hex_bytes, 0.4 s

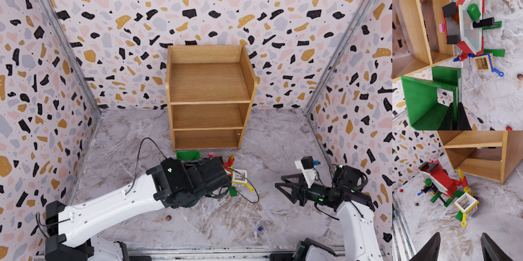R 307 695 353, -74 40 54, 66 34 67, 50. L -12 599 331, 0 73 68, 0 68 -73, 3. Camera 883, 1 77 64, 100 -2 0

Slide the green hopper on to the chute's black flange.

800800800800800800711AAA9319F266F8E9770FFF
